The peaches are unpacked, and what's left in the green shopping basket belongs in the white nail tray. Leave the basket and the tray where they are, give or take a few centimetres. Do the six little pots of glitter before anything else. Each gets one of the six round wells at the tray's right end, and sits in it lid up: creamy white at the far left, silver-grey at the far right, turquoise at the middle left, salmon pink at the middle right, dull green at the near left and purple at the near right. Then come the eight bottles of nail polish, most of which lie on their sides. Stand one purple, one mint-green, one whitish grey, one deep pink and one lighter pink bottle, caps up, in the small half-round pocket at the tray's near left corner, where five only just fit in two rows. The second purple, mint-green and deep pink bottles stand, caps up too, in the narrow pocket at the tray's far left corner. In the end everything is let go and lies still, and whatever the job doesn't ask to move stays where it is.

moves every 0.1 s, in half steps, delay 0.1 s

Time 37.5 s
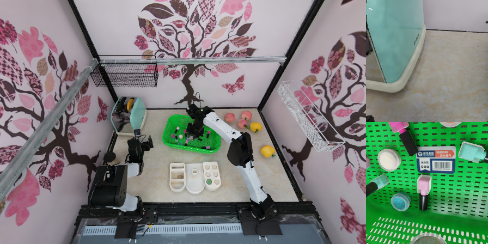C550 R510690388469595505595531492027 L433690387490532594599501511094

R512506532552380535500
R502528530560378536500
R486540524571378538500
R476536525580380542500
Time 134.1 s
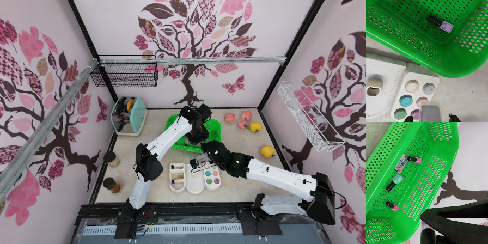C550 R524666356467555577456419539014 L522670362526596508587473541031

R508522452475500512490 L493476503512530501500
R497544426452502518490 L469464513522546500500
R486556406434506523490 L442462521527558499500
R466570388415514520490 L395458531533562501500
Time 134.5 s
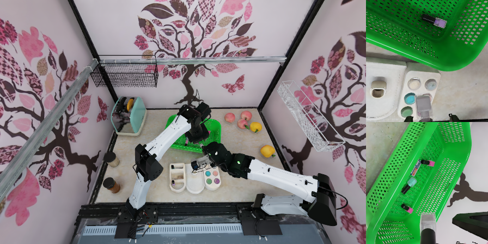C550 R525672349467565568462425553014 L520667363528596509593471522031

R450574380402522514490 L366450538540564501500
R433564381397532506490 L353456546545564501500
R430554381397540496490 L356470553548566503500
R420534389405546487490 L361488561549566509500
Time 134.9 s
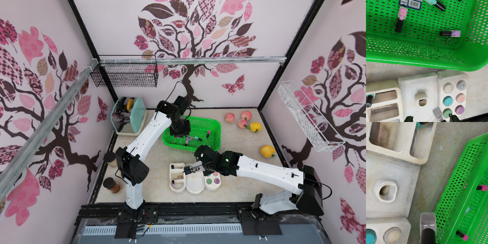C550 R514683335470588537473455585014 L495660369531594517595470494031

R416522396414548481490 L363500567552568513500
R419524409430542479490 L368504571557566519505
R428532421443534477490 L369506569559564523505
R453540437458524479490 L403514548557558523500
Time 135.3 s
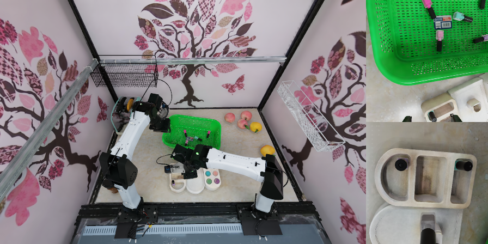C550 R495687326481598510490487599014 L470663379530592527592481465035

R465542452471516483490 L433520532552554523500
R485538461478510486490 L470526516539542517500
R488530471485506490490 L492524512531532511500
R493516474489502495490 L499510516523518506500
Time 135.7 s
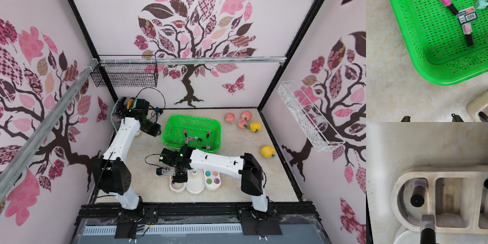C550 R490695323488599502497497600014 L462669379528590534583495444035

R497504476491500496490 L499498516518510502500
R497496476492498497490 L499488516516506501500
R496496478494498498490 L499490512513504499500
R498498477494496498490 L499492509510502499500
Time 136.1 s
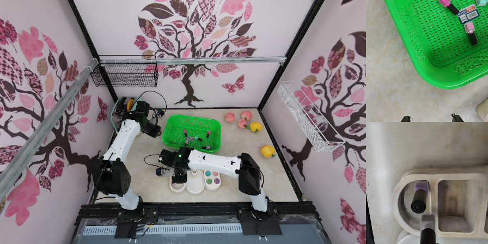C550 R490695323488599501498498600014 L462670380528589537580499441035

R498498477492496497490 L498492506510500499500
R499498480494496498490 L499492504508500498500
R502498487 L498496503
R503500492 L499498504
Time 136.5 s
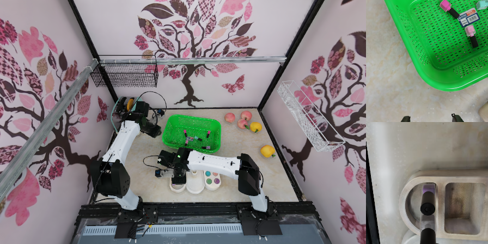C550 R489695321488599499496501600014 L462668381529587540580501440035

R504500498
hold
hold
hold
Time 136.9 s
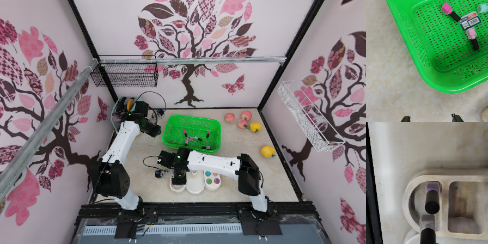C550 R490695320489599498496501600014 L462668381529586541580501440035

R496512499498500499490
R491522499496500499490
R491534499495500497490
R490542501496500495490
R491538503499500494490
R493534507
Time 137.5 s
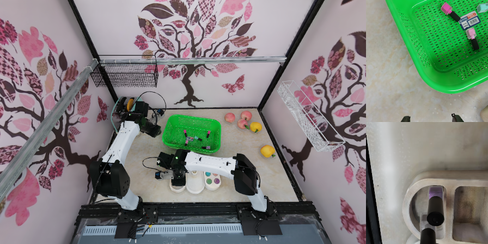C550 R490701320493600495496504600014 L462668381529586541580501440035

R489520512504500501490
R486508517508500503490
R487504516509500504490
R487502516509500504490
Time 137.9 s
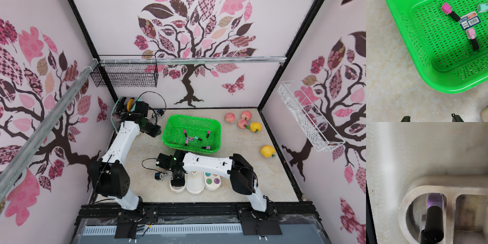C550 R489703320493600496496504600014 L462668381529586541580501440035

R488496514508500506490
R491492511507500504490
R494492508505500503490
R494494508505500503490
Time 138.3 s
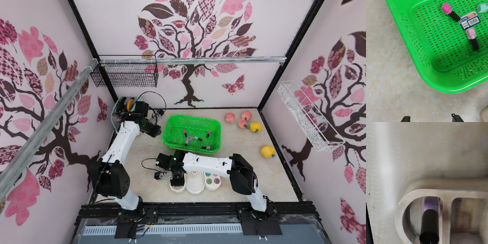C550 R488703321492600497496503600014 L462668381529586541580501440035

R494492508505500503490
R494492508505500503490
R494494508505500503490
R494494508505500503490
R494494508
R496494507
R497494505
R498494503
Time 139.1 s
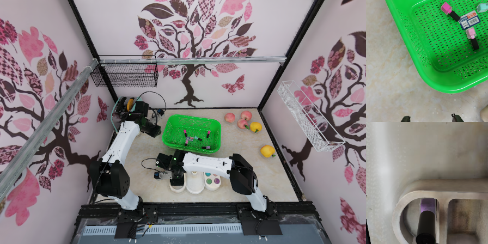C550 R488703322492600499496501600014 L462668381529587541580501440035

R499494502
R500494500
R500494500
R500494500
R500494500
R500494500
R500494500
R500494500
R500494500
R500496500
R500496500
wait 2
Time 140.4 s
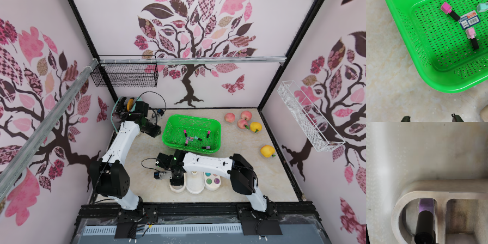C550 R487702322491600499496501600014 L462669381529587541580501440035

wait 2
R500500500500500500517
R500500500500500500517
R506500499499502497514
R509502497499502494500
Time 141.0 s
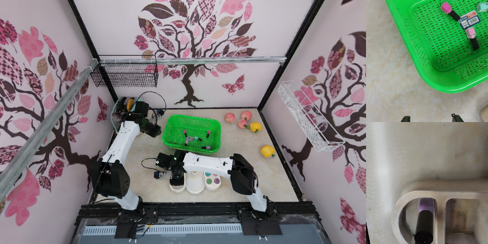C550 R487702322491600499496500600030 L462669381529587540580501440035

R512482496497508493500
R514462497497514493500
R518432517498522499500
R524412536499530502500
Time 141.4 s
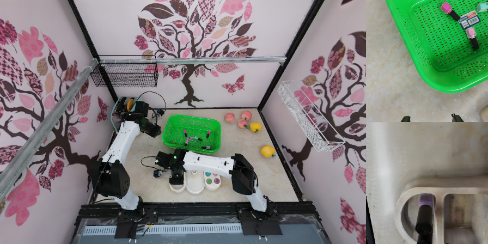C550 R487697322490600499500501600030 L462669381529587540580501440035

R547410577501534503500
R568418618501538503500
R588446646500536500500
R593468652498530499500
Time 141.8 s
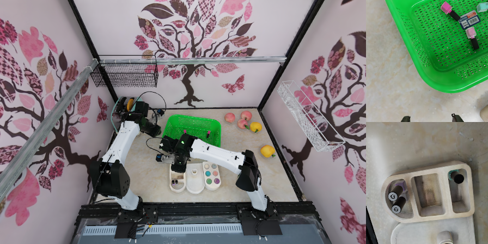C550 R493681339484599505520499598030 L462669381529587540580501440035

R587494647498522499500
R576512645498518499500
R566544645497514498500
R560576648493514496500
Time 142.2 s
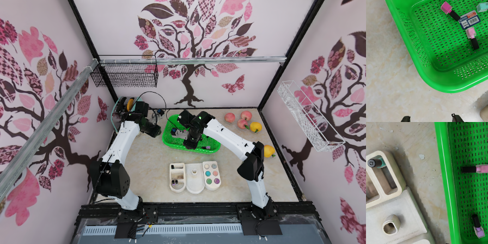C550 R507674366480597513536495593030 L462669381529587540580501440035

R561604642490512493500
R563612636490512493500
R556608614492510494505
R544602599492508497505
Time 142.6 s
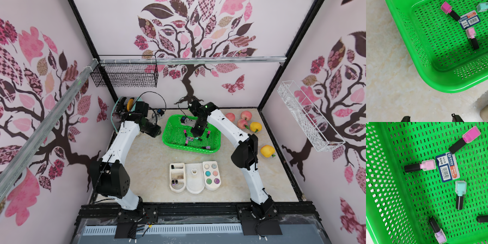C550 R519685389484598513547495588032 L462669381529587540580501440035

R528598569492504497500
R516596552491502499500
R509594523489498498500
R504588508488498497500
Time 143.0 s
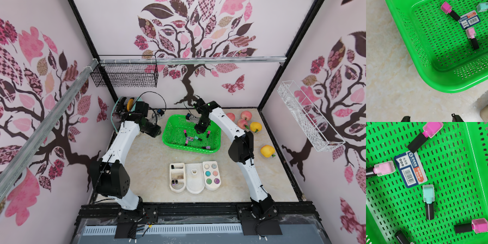C550 R523694398485598513550496587035 L462669381529587540580501440035

R503574499489498498500
R503560499489498498500
R503550499491498499500
R502542501493498500500
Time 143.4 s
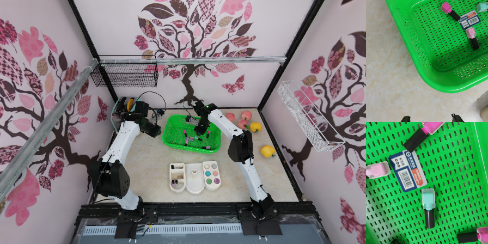C550 R523698398486598512549496587035 L462669381529587540580501440035

R502542501491498499500
R504544498491498499500
R506542499492498497500
R506536499492500497500
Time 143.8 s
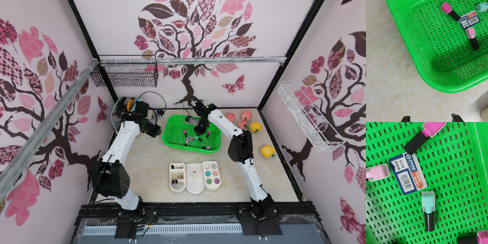C550 R523700398485598511549498587035 L462669381529587540580501440035

R503524499
R501510498
hold
R498490499
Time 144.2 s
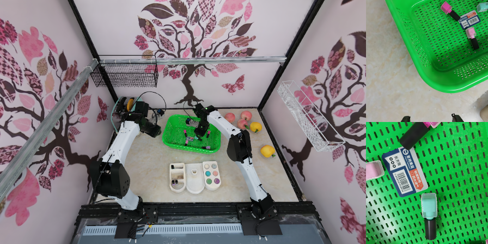C550 R524705398487599508549500587035 L462669381529587540580501440035

R500490500
R500492500
R500492500
R500492500
R500492500
R500492500
R500492500
R500492500
R486506510503498502500
R473522523505496503500
R466542525505496503500
R468570522
R483590503493496496500
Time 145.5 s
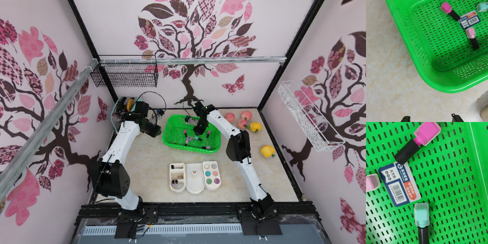C550 R522705402484598512549497587035 L462669381529587540580501440035

R488586492492496494500
R491566489493496496500
R489548491495496497500
R489534495
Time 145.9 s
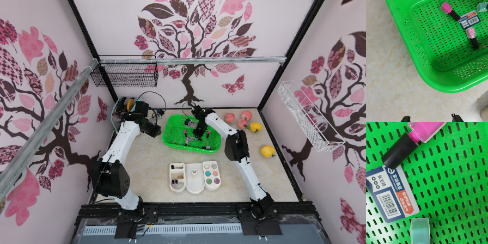C550 R522712402486599509549499587035 L462669381529587540580501440035

R489530495
R490530493
R490530493
R491530492
